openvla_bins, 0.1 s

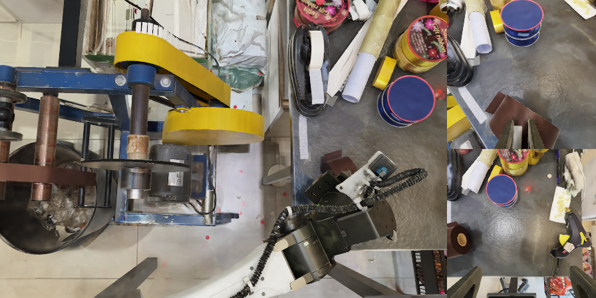R 448 37 582, 0 -35 94, 100 -2 -1, 94. L 232 54 726, 47 -43 77, 74 67 -8, 15. Camera 831, 1 -14 -99

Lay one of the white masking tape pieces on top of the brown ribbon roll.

128 128 128 128 128 128 255 128 128 128 128 128 128 43
